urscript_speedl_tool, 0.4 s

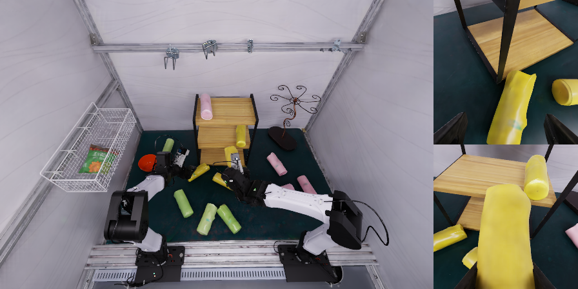R 76 686 448, -8 45 89, 99 -6 12, 47. L -155 776 524, 50 57 65, 83 -11 -54, 79. Camera 892, -1 76 65, 100 1 0

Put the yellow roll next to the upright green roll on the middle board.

speedl(in_tool([0.021, -0.028, 0.002, -0.17, 0.11, 0.05]), a=5) # right
rq_move(246) # right
speedl(in_tool([-0.046, -0.040, -0.018, -0.15, -0.03, 0.03]), a=5) # left
rq_move(34) # left
